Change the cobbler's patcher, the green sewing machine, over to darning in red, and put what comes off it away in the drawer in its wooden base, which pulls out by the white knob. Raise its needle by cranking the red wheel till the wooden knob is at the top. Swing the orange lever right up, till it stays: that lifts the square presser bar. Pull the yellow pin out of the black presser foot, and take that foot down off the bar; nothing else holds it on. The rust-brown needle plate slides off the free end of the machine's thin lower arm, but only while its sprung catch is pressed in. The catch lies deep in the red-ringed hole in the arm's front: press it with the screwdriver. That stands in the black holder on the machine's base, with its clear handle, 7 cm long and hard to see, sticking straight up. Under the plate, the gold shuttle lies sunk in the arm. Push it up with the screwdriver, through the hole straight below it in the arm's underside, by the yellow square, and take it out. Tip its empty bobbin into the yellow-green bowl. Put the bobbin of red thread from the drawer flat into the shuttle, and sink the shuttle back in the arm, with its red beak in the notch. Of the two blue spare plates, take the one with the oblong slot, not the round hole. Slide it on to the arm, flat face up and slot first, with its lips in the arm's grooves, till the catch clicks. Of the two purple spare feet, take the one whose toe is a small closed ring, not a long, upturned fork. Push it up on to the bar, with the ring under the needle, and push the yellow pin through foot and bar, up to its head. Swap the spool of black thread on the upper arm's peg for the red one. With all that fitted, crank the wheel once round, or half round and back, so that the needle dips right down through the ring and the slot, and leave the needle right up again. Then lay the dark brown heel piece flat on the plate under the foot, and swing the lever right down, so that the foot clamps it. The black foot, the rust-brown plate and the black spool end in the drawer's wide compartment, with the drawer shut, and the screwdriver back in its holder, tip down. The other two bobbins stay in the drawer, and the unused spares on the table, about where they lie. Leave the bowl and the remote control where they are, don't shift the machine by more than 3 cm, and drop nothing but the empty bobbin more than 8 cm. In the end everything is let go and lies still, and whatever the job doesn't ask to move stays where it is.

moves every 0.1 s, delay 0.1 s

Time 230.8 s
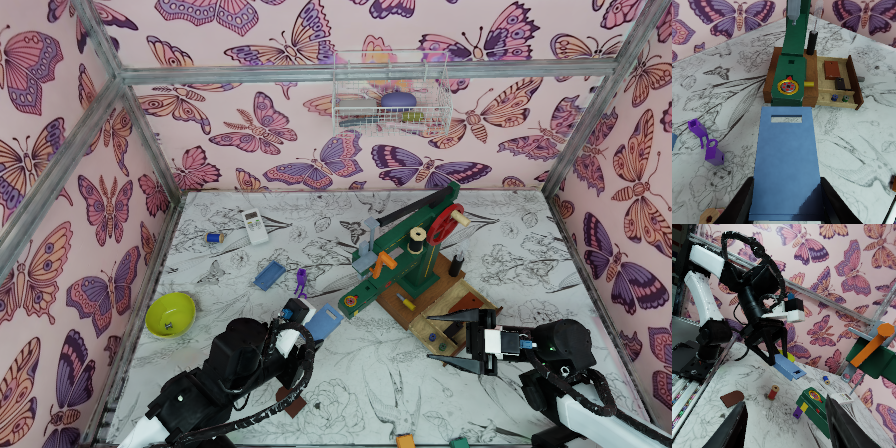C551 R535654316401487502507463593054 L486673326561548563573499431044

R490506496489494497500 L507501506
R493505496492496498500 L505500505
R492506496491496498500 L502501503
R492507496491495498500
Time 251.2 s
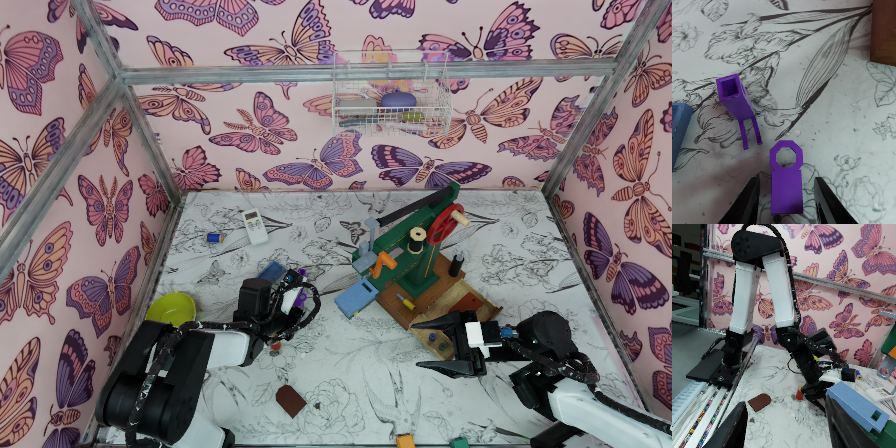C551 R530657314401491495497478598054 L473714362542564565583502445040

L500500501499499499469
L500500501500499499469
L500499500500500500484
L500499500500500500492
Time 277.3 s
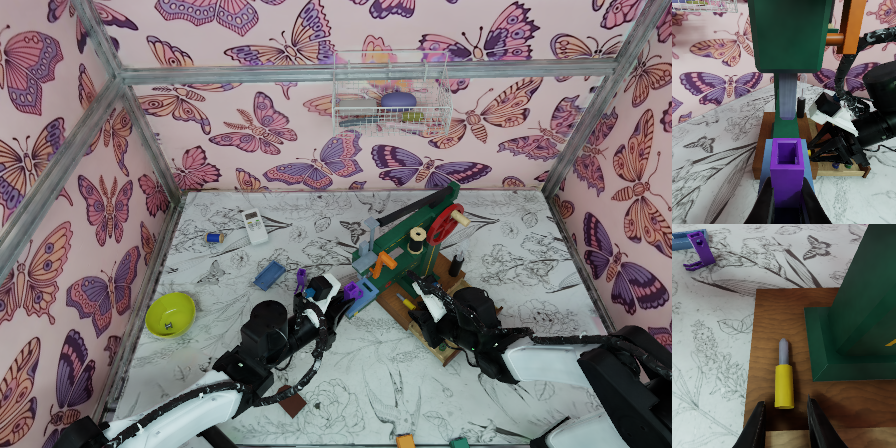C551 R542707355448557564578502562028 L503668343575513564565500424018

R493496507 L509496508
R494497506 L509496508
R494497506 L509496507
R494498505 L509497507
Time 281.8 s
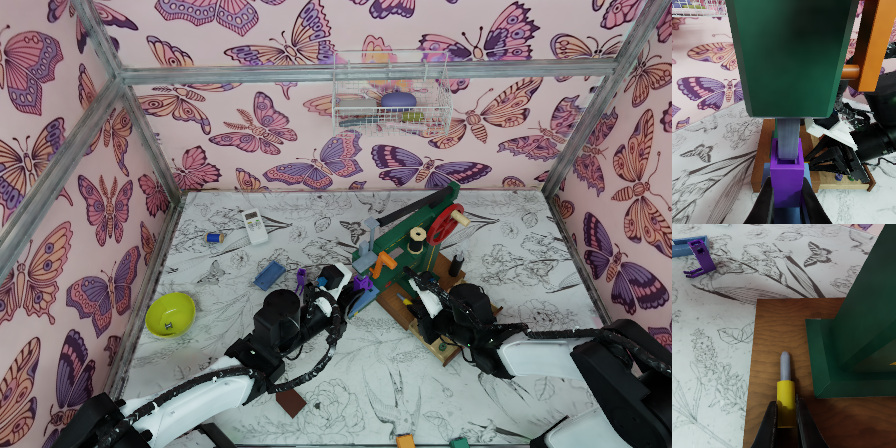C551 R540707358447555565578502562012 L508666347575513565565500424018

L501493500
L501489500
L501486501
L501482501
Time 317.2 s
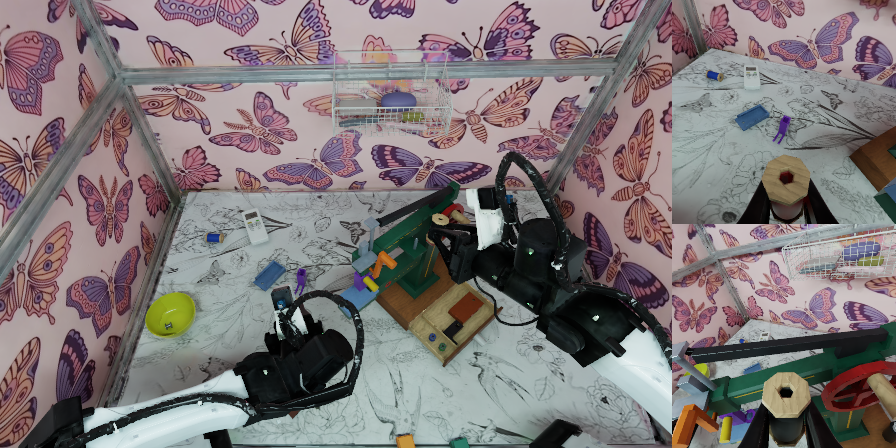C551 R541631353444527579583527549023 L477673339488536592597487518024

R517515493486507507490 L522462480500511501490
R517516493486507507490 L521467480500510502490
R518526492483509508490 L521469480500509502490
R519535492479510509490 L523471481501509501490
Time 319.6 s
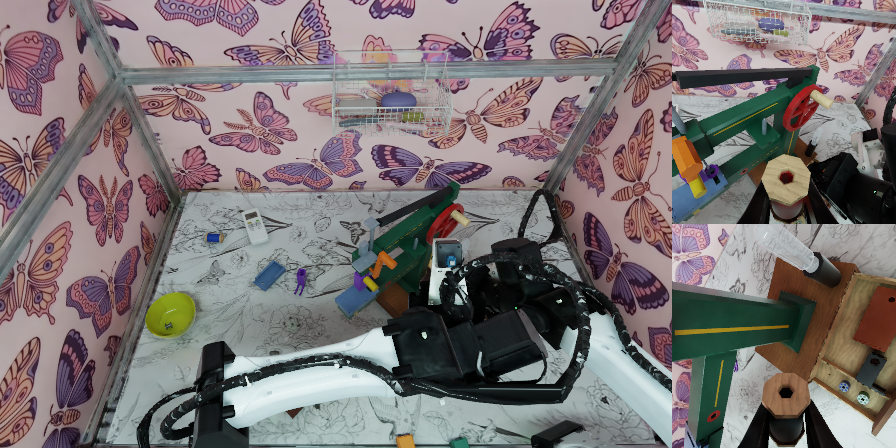C551 R559679353466575558566562458024 L538632336506529596599490497023

R503544491478510506490 L498486525508490507490
R502545492477511507490 L496486523506491507490
R503550495474512507490 L493487522504491505490
R502548497474513507490 L490491521502492505490
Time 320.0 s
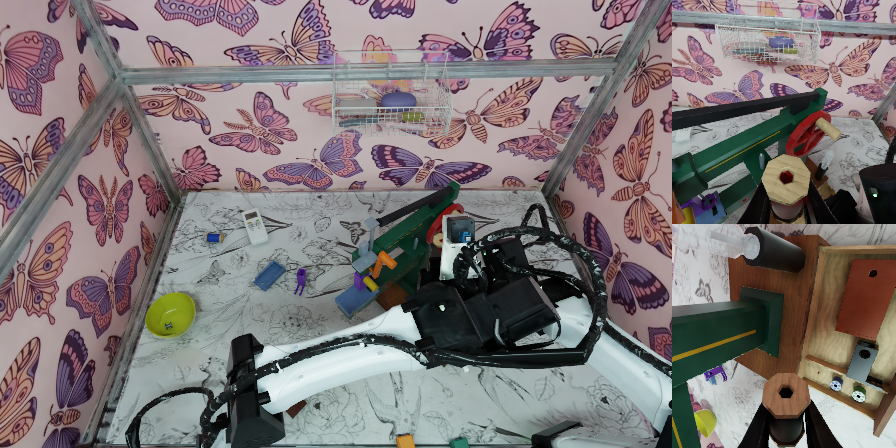C551 R559690353468583546558555440024 L539629345496524597600495505023

R499540498480511506490 L488496517501494505490
R497531499485509506490 L489498513500495504490
R497522498490506505490 L492498509500496502490
R497518497493504504490 L494498509500497501490
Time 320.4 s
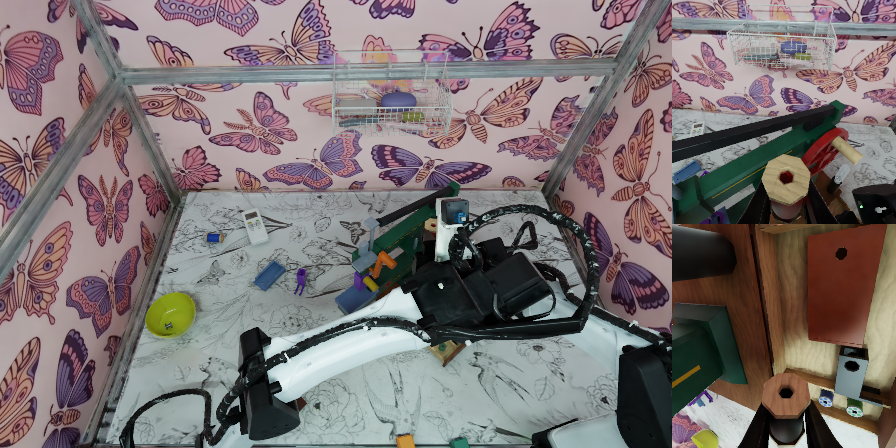C551 R560702354470589534550545426024 L536628351490524596599498511023

R498517496495502503490 L495501508
R498517495495501502490 L496502508500498501490
R499518492494500502490 L498502507
R500517489494500502490 L498501506
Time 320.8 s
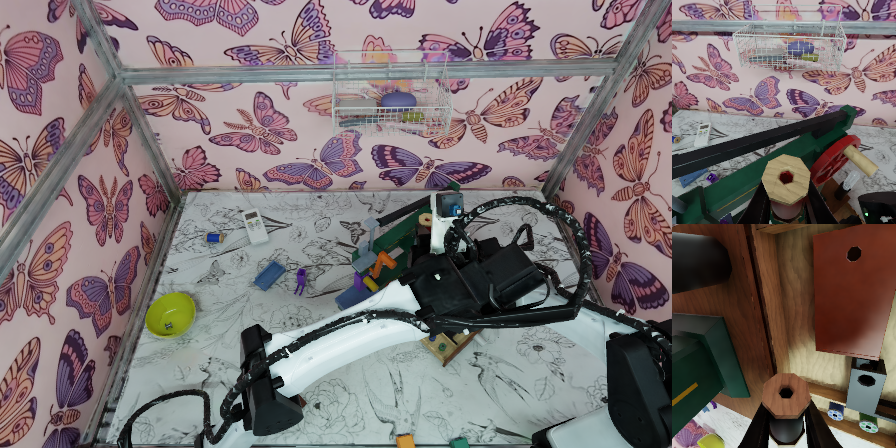C551 R559705357469589534547545424024 L534628353487525596599500514023

R501514487494500501490 L499502506
R501513486494500501490 L498503507
R502514484493500501490 L497498506501500497490
R503514483492500501490 L496491503502500495490
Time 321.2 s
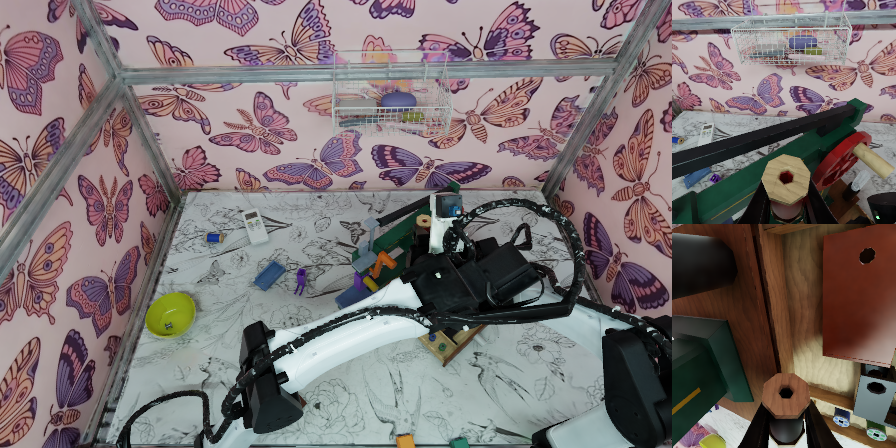C551 R558706358468588535546546424024 L533632356485525596599505515023

R503514483492500501490 L496486500502500494490
R503513485493500500490 L496486499502500494490
R503509489494501500490 L497487499502500495490
R502506492496501500490 L497487499502500495490
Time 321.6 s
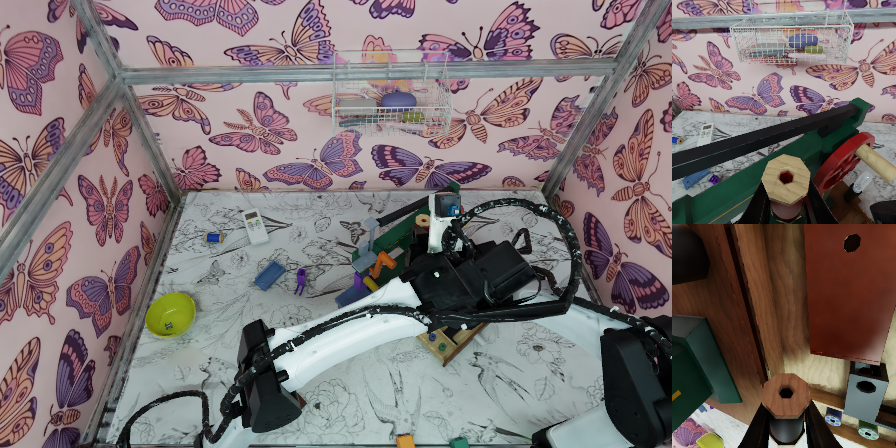C551 R558708355468589531546544423024 L533633357485525596599504515023

R502503495 L497487499502500495490
R501502497 L496488499501500495490
L497491499501500496490
L499495499
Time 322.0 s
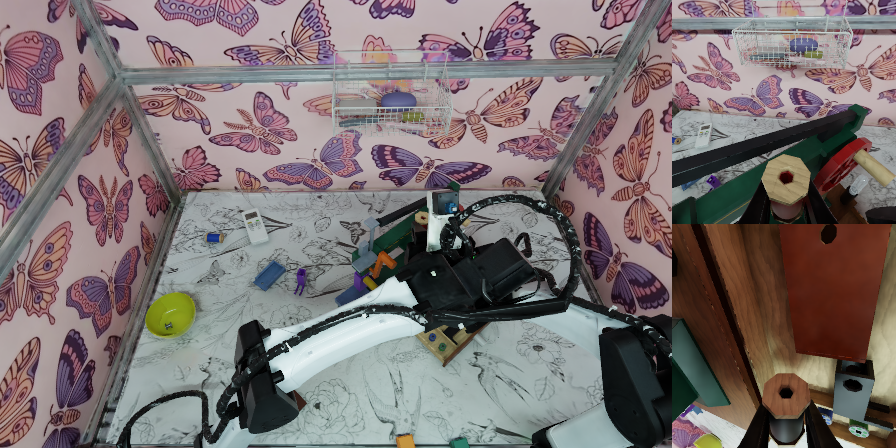C551 R558709354468590529546542421024 L533630357486525596599501515023

hold
hold
hold
R499502501 L501502499501501500490
R499506502 L502503498501501501490
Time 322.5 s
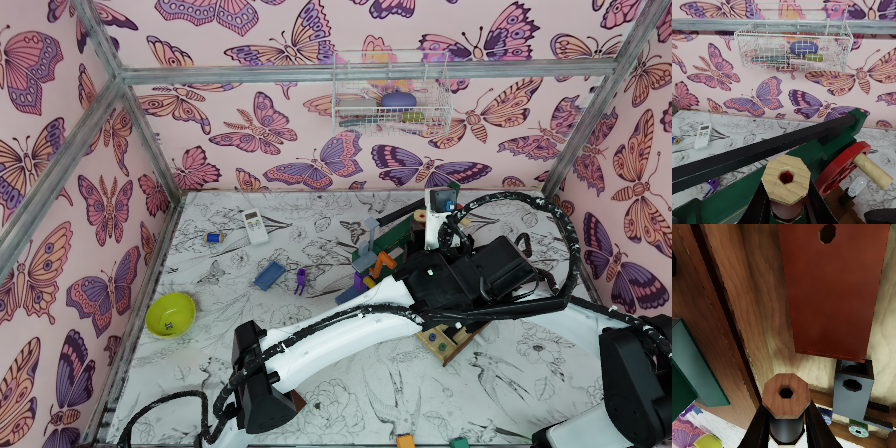C551 R558709354468590529545541421024 L532629357486524596599500515023

R499509503 L501505497502501502490
R498512505501499499490 L500505497502501503490
R497511507 L500505497502501504490
R497509508503499500490 L500503497502501503490
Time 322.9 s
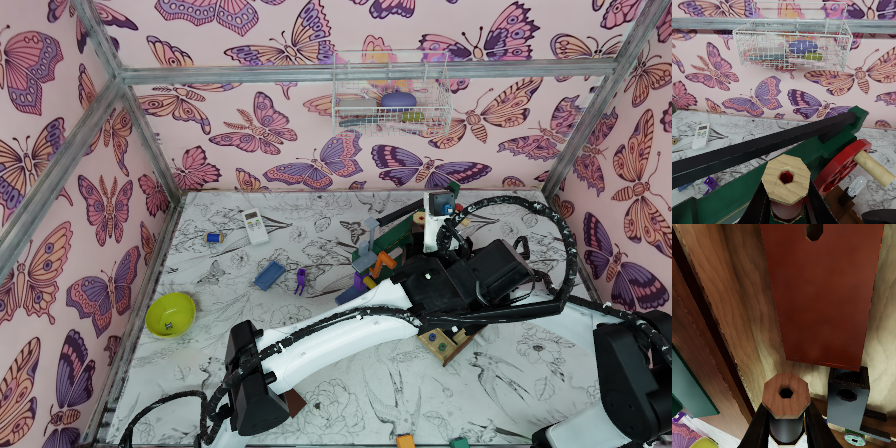C551 R559712353468591527546540420024 L532631357487524596599500514023

R497505507503499500490 L500501498502500502490
R498505507503499500490 L499502498
R497506507503499500490 L499503498
R498506506503499500490 L499503498501500503490
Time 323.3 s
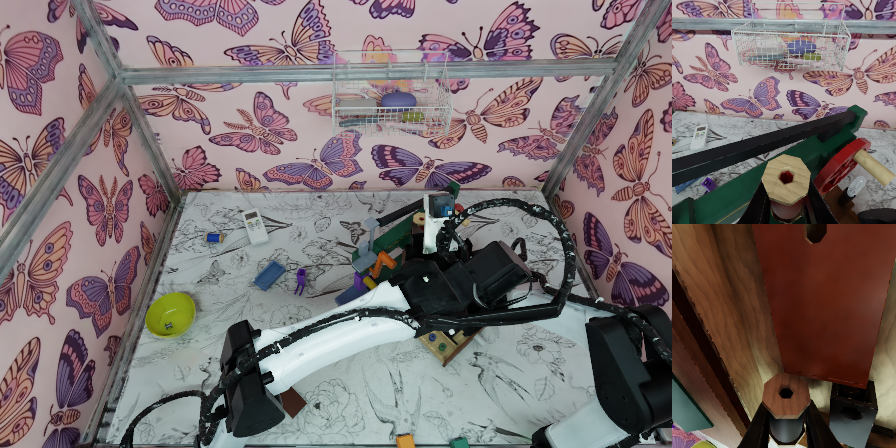C551 R558714354468591527546540420024 L532631357487523596599499513023

R498504505503499500490 L498504498501500503490
R498501505503499500490 L498503498501499503490
R497500505503499500490 L498503497501499503490
R498500505 L499502497
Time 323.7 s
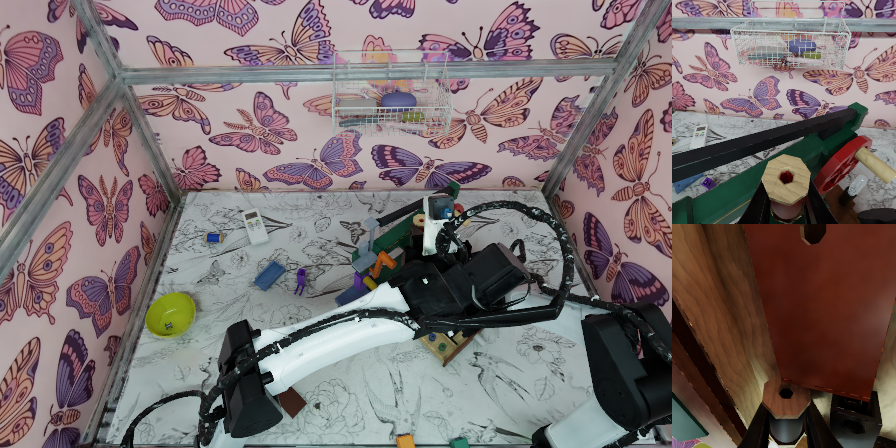C551 R558716354468591527546540420024 L532632357487523597599500513023

R498500504 L499502498501499503490
R499500504 L498502498501499503490
R499500502 L498502498501499503490
L498502498
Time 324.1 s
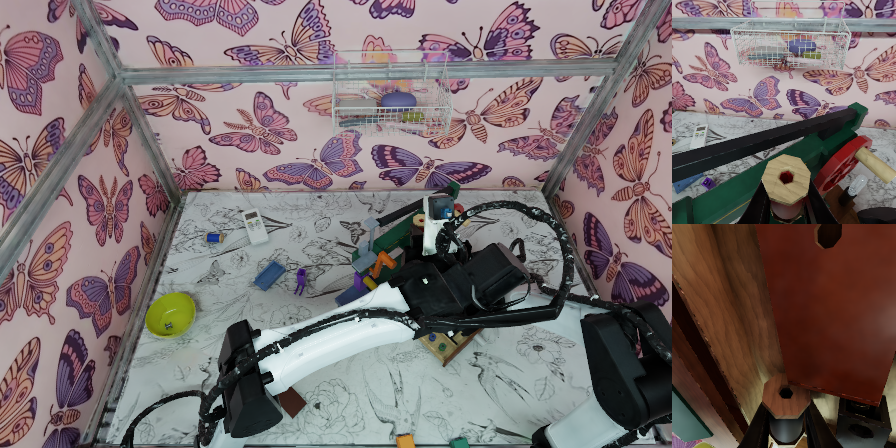C551 R558716355468590529545541421024 L532632357487523597599500513023

L499502498
hold
hold
hold
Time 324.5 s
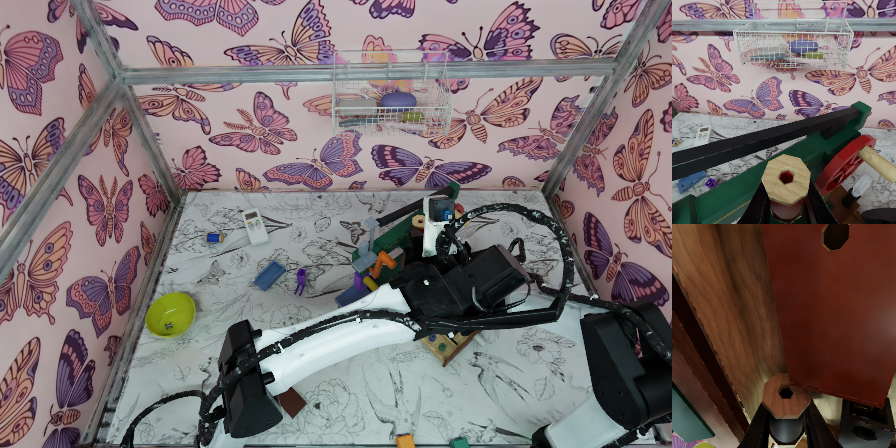C551 R558716355468590529545542421024 L532633356486522597599501514023

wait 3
L500501500
L500502500
L500503500
L500502500
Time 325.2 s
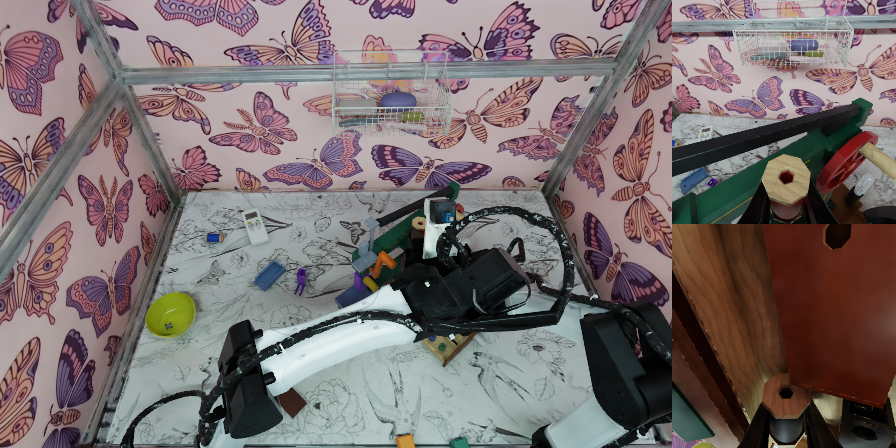C551 R558716355468590529546542422024 L532633356486522597599503514023

L500502500
L500501500
L500503500
L500505500
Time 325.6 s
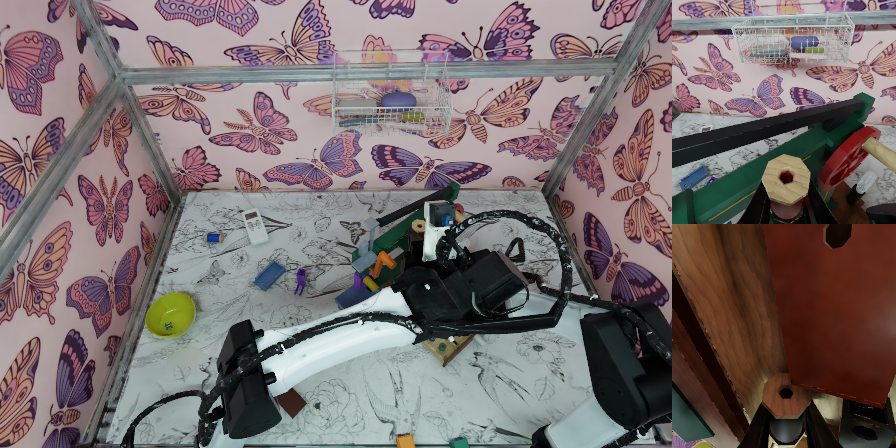C551 R558716355468590529546542422024 L532635356486522596599504514023

L501507500
L501507501
L501506501
L500505501
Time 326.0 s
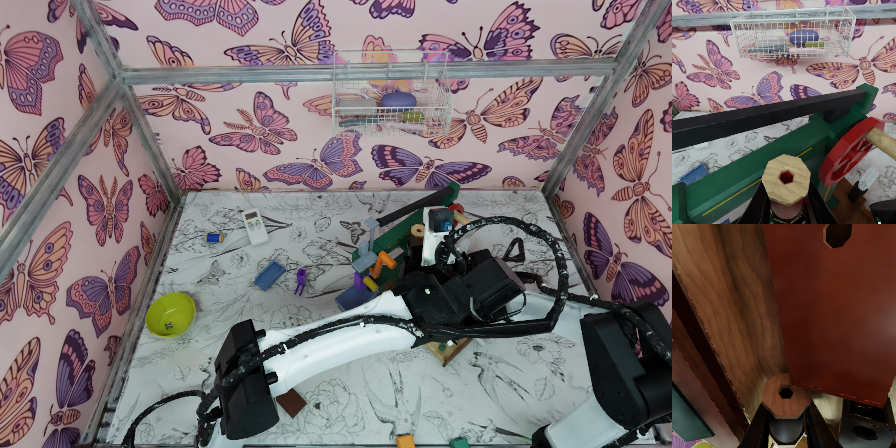C551 R558716355468590529546542422024 L532639356486522596599504514023

L500504501501500497490
L500504501501500497490
L501503501
L501503501
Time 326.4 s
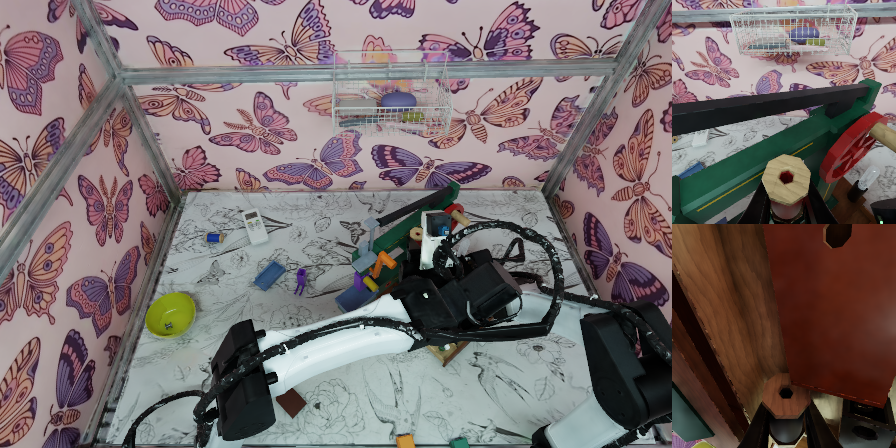C551 R558716355468590529546542422024 L532640356486522597599503514023

L501502501
L501502501
L501502501
L501502501
L501502501
L501502501
L501502501
L501502500
L501502500
L501502500
L501502501
L501502500
L501502500
L501502500
L501502500
L501502500
L501502500
hold
hold
L501502500
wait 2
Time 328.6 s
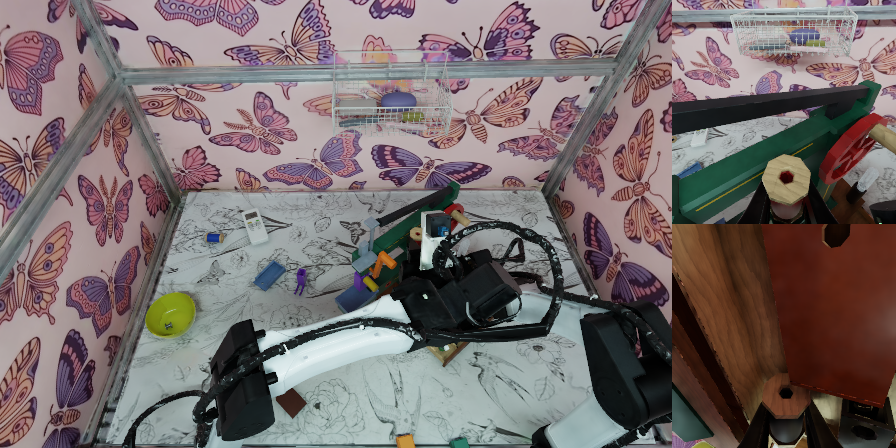C551 R558716355468590529546542422024 L532640356486521597599502514023

hold
R500500500500500500514 L501502500499500500514
R500500500500500500508 L501502500499500500514
R500500500500500500505 L500501500499500500511
hold
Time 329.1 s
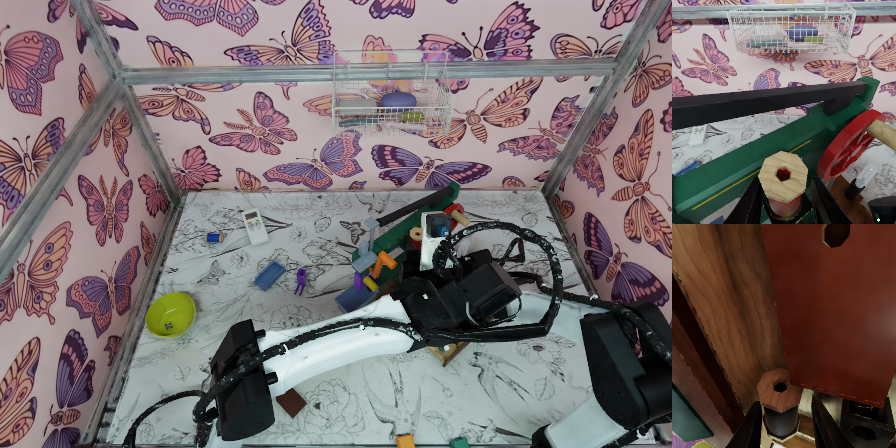C551 R558716355468590529546542422033 L532641356487523597599502513036

L499497500
L499497500
L499496501
R503490498 L500496501
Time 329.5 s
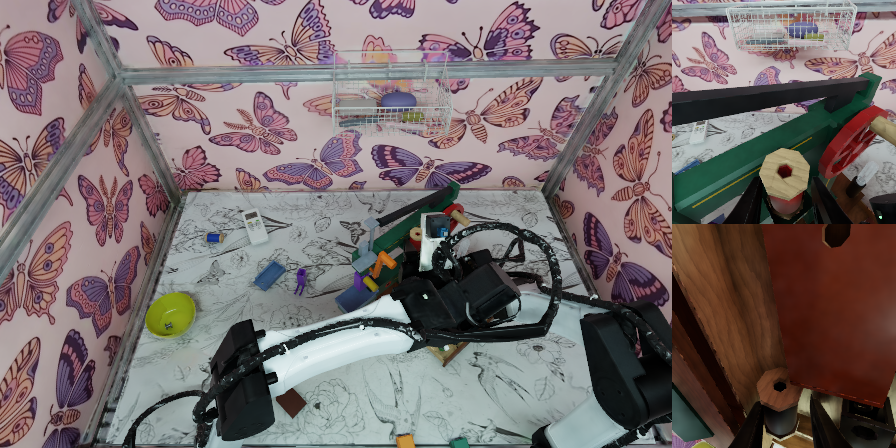C551 R558716355468590529546542422032 L532642356487523596599502513036

R505480496 L500496501
R507470493 L501496495
R508461494502499500500 L501497489
R510461495508494498500 L503496480
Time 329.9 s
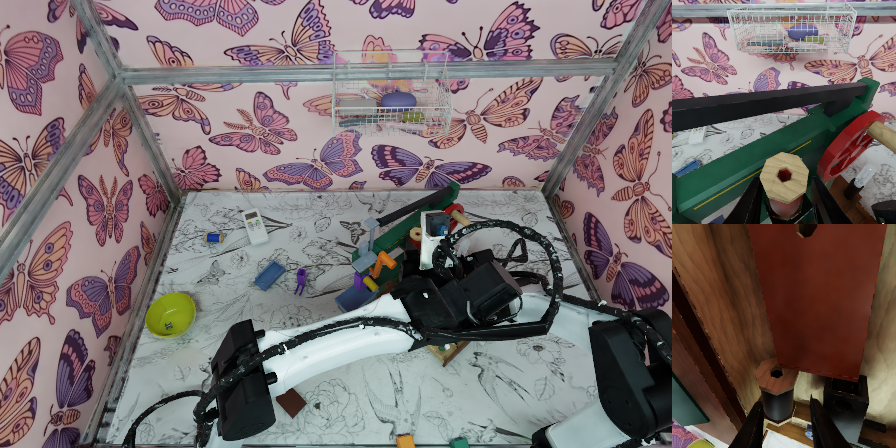C551 R559713352468591527547540421032 L532641355487523596599501513036

R512466495511489495500 L506496473
R513476492514484493504 L507501465499500501500
R515485490514482491500 L505508461497500500500
R515492489512483491505 L494520462493500499505
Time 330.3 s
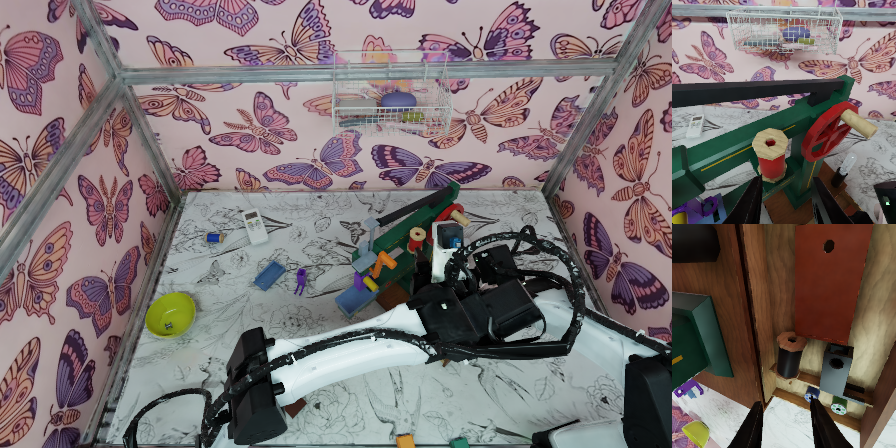C551 R561703350468589533556546431034 L537639347489524597599498512036

R513493493511485492500 L483529465489499497505
R511492497511487493500 L476533470486499496500
R510493498510489494500 L470536472483498494505
R510493499510490495500 L465530471482498491500
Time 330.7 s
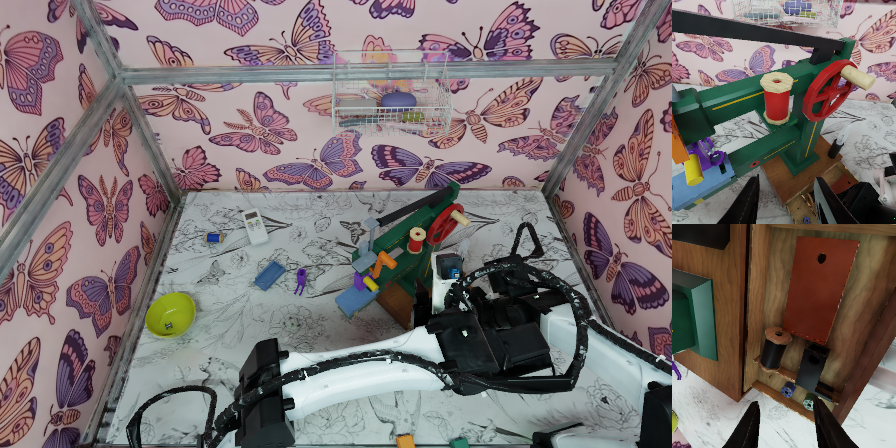C551 R565703346469588536568547444037 L535647337490532594599497512041

R509493500509491496500 L465522473483498490500
R510493499510489495505 L464521475483497490500
R512493497512487494505 L464523477483496490500
R512493496512486494505 L463526480482495492505
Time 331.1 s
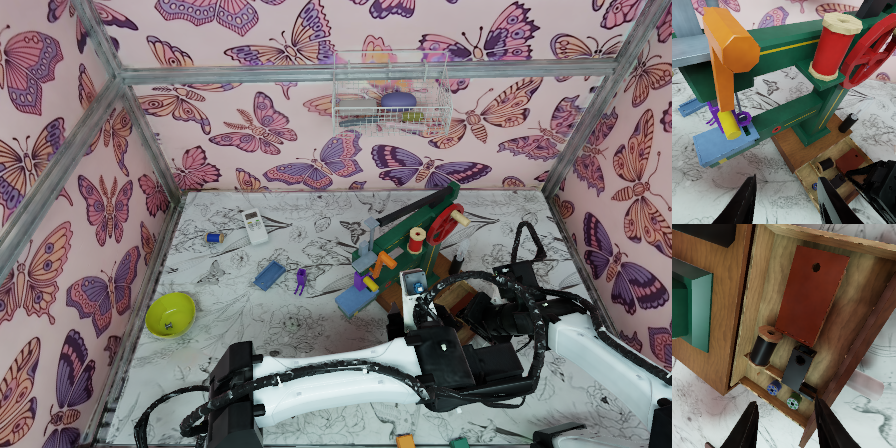C551 R568703344470587538576546454040 L526654330491546588598489515045

R511493497512486494500 L462526482482494493505
R508494499512485495500 L460527483481493493506
R507496497511485496500 L457529484481493494500
R506496498510486497500 L459527486482493494500
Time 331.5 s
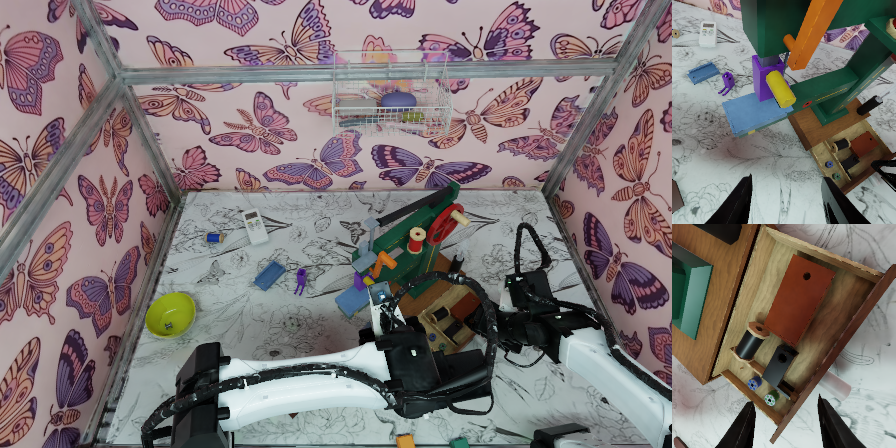C551 R573703342471586542584544467043 L516662325491560580596485522052

R504494500510487498505 L460528487481493493505
R503493501510487498505 L462530487481493493505
R502494501510489499500 L464530488481494493500
R503494500511488498500 L465532487481495493500
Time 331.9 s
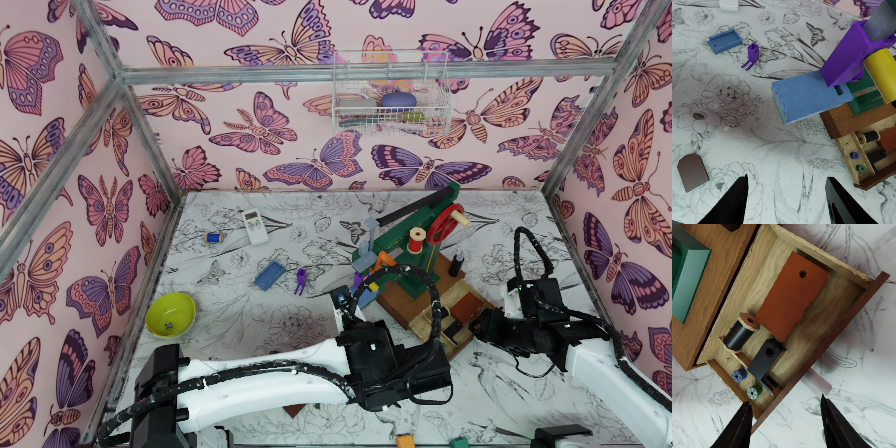C551 R575704340470585543588542478047 L505668323489571570594484531057

R504495500511486498500 L466534487480495493500
R504494501511486498500 L470532487481496493500
R502494502511486498505 L472534487480498493506
R501495501512486498505 L473536486479499492506
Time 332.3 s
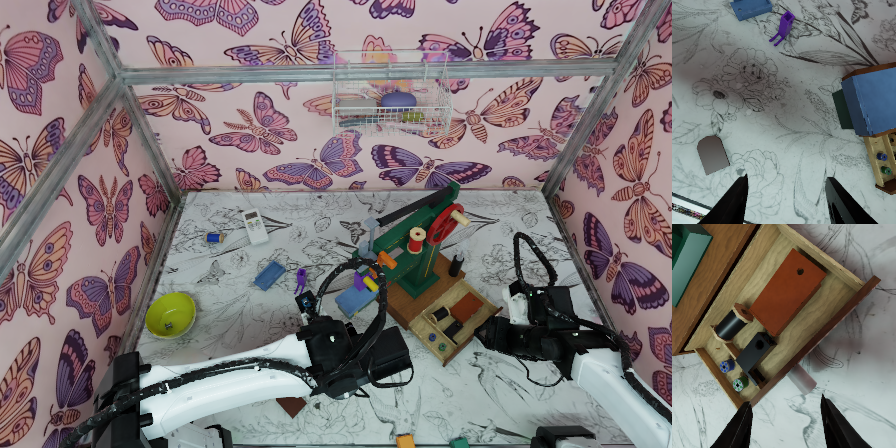C551 R578705337469584545592539490048 L492677321489583555588483543058

R500494502511488499500 L479531487482500494500
R501495502512487498500 L484528487483502494500
R502495502513484497500 L487528487483503493500
R502496501514483497500 L482532488482502493500
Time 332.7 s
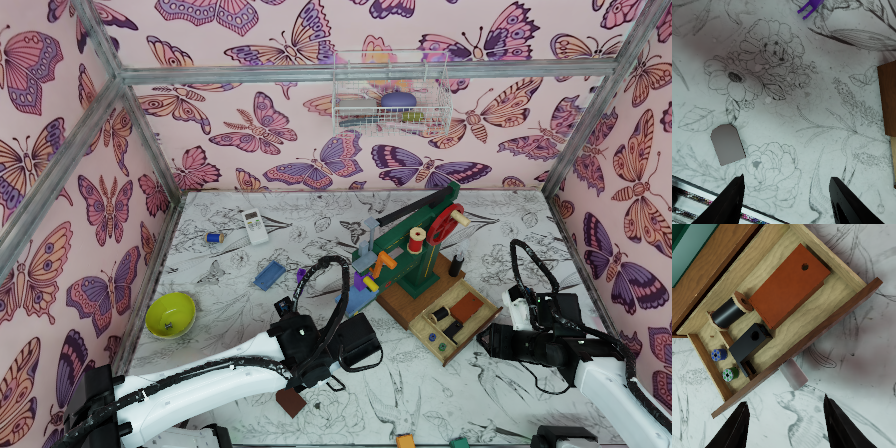C551 R580706336467583546593536502052 L484686319492591542585484550062

R502495501514483497500 L482532487481501492500
R500495502515482496500 L486529488482502492500
R500495503516481496500 L490527487483503492500
R499495503516481496500 L489528487481502490500
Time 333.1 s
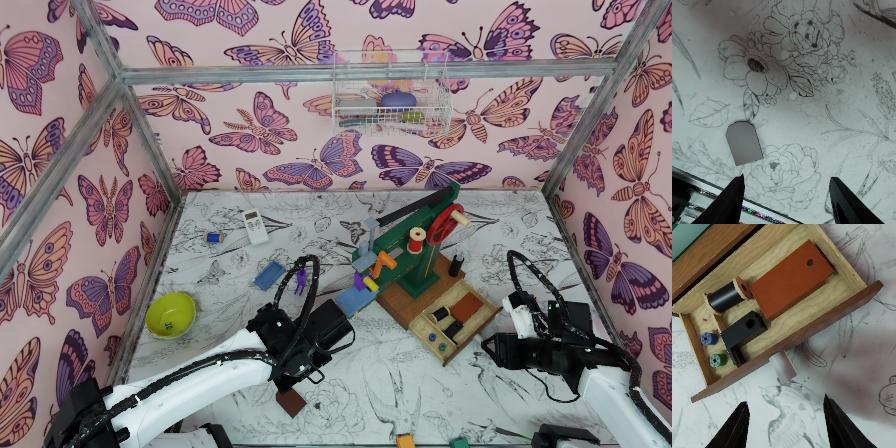C551 R582708334465581548594530518052 L477694318496596527582488556062

R499495504516481496500 L488529486479501488500
R497494505516481495500 L486529486477499487500
R497494505516482495500 L489528484476499486500
R496495506517481494500 L492526484475499485500
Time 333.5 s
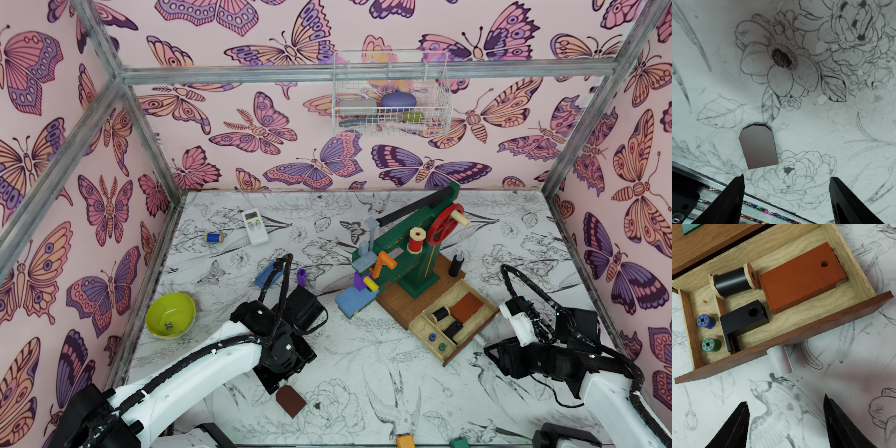C551 R583709333462578549591522535052 L471702318503600509576492564062

R497496506518479493500 L494524482475499484500
R496496507517480493500 L497518482477498485500
R495497508516481494500 L499513482480498485500
R492500511514484496500 L501509482483499487500
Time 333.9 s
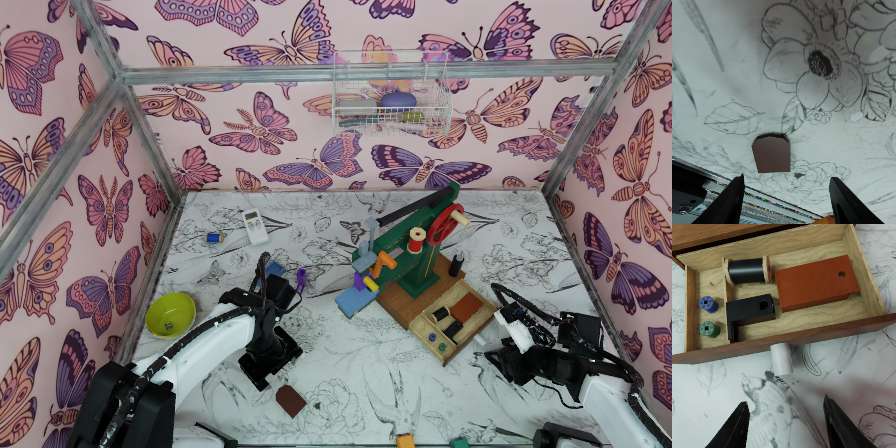C551 R584711333460576551585510552052 L467708317513599489570498571062

R490503514511488498500 L501507483486499488500
R489504516509492500500 L503504483489500491500
R489501517508495501500 L504502484491501493500
R491499517508497501500 L504501483493502495500
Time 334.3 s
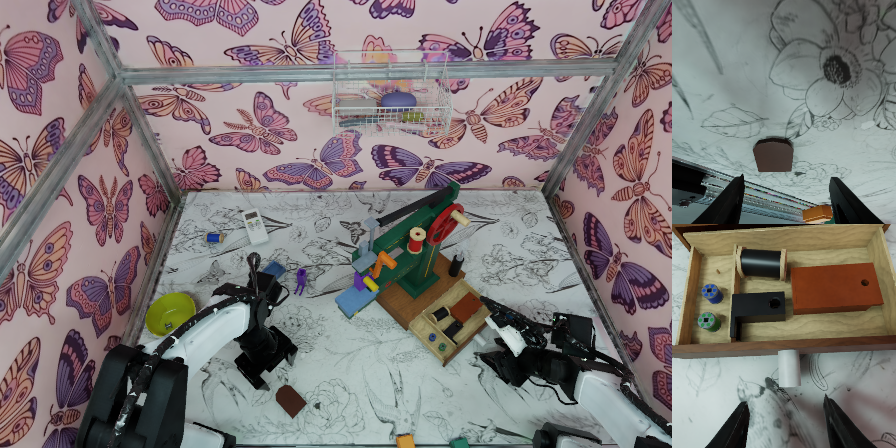C551 R582714334457575550579505561052 L466710317521596482568499573062

R495496515507499501500 L503501484493501496500
R497497514506501501500 L503501484493501496500
R497498513504502502500 L503501484493501496500
R496501512503501502500 L502501486494501497500
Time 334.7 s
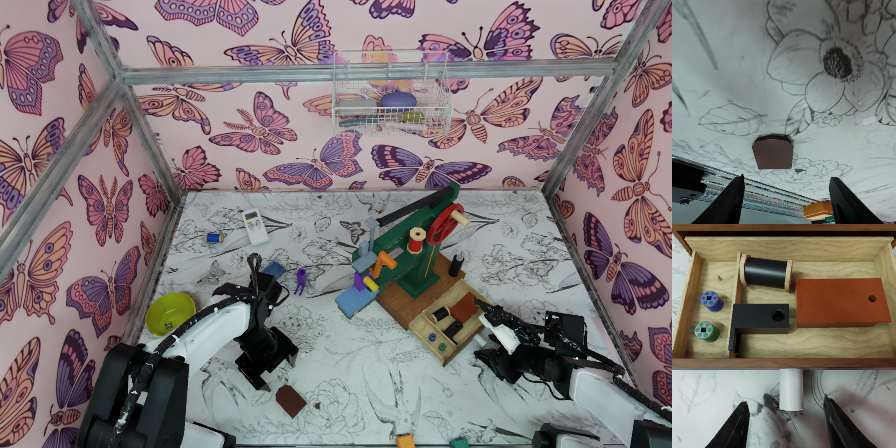C551 R579715337455573552577502564052 L467710316523595480569499572062

R496502512503502502500 L501501489495500498500
R497500511504502502500 L500501494
R498497510504502501500 L500501497
R499494509504502501500
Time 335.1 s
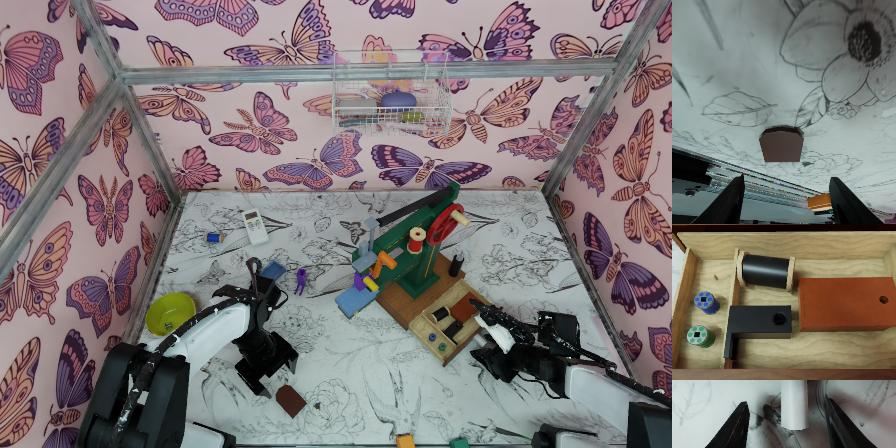C551 R578718338455573551577502564052 L467710313525594476569500572062

R500494508503501501500
R500494507503501502500
R500494507503501502500
R500495506502501502500
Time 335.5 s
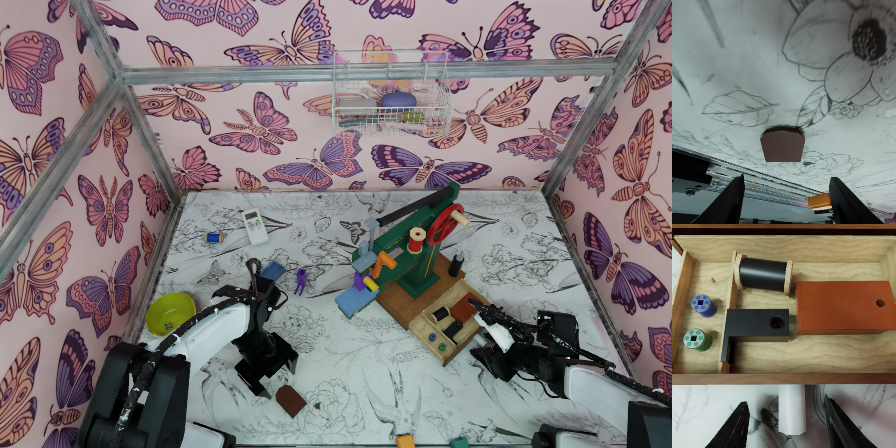C551 R578717339456573553577501564052 L467711313525594475569501572062

R499496505
R499497503
R499497503
R499496502
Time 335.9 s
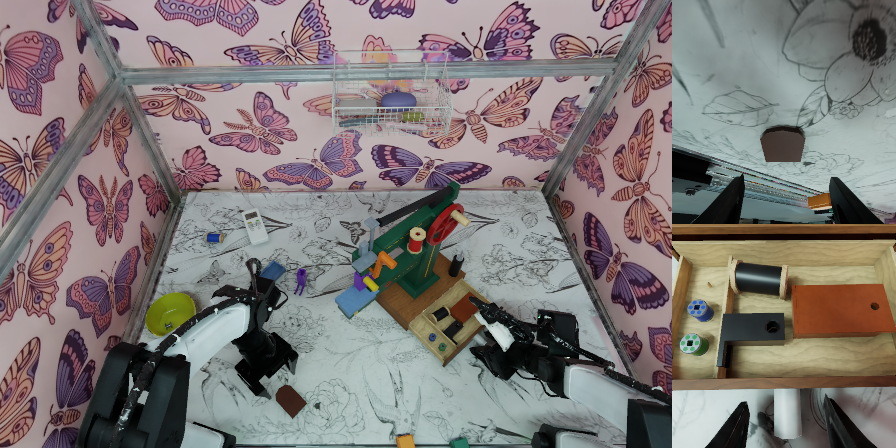C551 R578717339456572553578501563052 L467711313525594475569501572062

R498496502
R499497502
R499497502
R500498501
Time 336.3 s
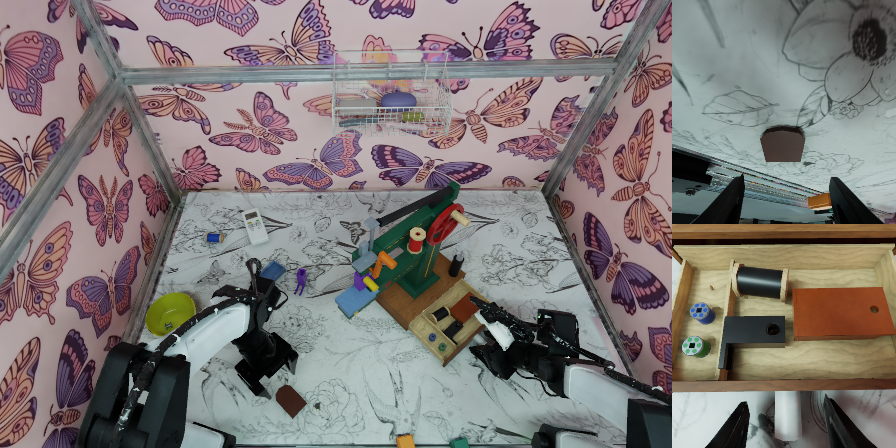C551 R578717340455571554578502563052 L467711313525594475569501572062

hold
hold
hold
R500500500500500500460 L501508498501501501500
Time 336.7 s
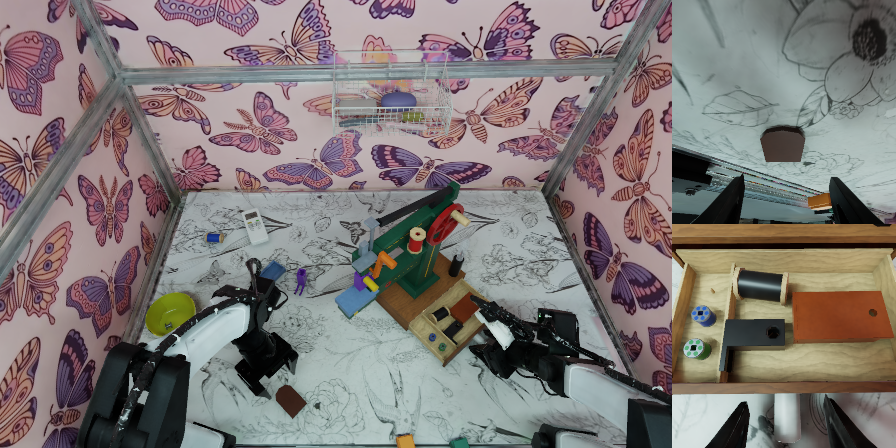C551 R578716340455571554577502563052 L467711313525594475569501572062

R500500500500500500460 L503516496
R493500509500500500475 L503521496501502501500
R485500517500500500493 L505521500
R479499526501501500493 L505520504503500500500
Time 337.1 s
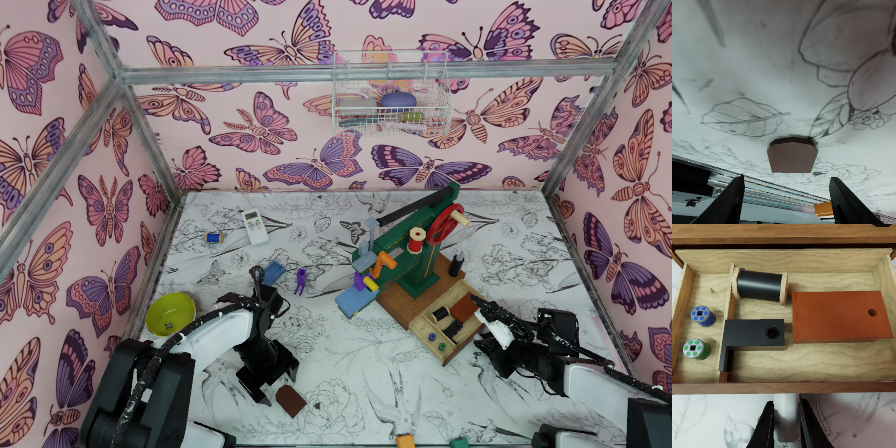C551 R578716340455571554577502563016 L467714310524593473570502571062

R477499529501501500493 L505518505504499500500
R477499529 L504512505503499500500
R478499528 L504506506503499500500
R485499520 L503502507
